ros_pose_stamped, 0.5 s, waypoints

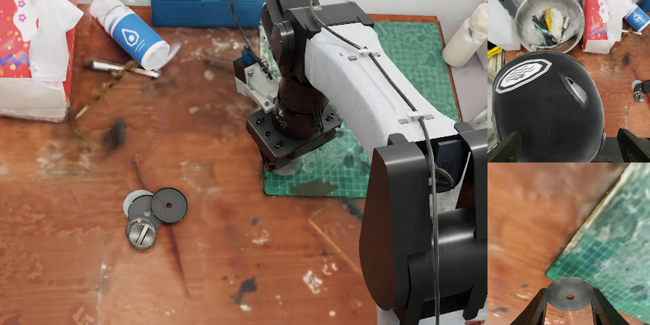R 375 -159 50, -5 -1 -100, 51 -86 -2, 43. L 281 279 300, 47 2 -88, 1 -100 -2, 92. Camera 8 0 798, 43 -13 -89, -6 -99 11
right_pose: {position: {x: 0.3748, y: -0.1589, z: 0.0500}, orientation: {x: -0.965, y: -0.263, z: 0.027, w: 0.004}}
right_gripper: {position: 0.0434}
left_pose: {position: {x: 0.2813, y: 0.2794, z: 0.2996}, orientation: {x: -0.970, y: -0.002, z: -0.242, w: 0.010}}
left_gripper: {position: 0.0922}

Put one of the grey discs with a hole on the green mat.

right_pose: {position: {x: 0.3823, y: -0.1825, z: 0.0379}, orientation: {x: -0.963, y: -0.268, z: 0.009, w: 0.000}}
right_gripper: {position: 0.0278}
left_pose: {position: {x: 0.2814, y: 0.2794, z: 0.2997}, orientation: {x: -0.970, y: -0.002, z: -0.242, w: 0.010}}
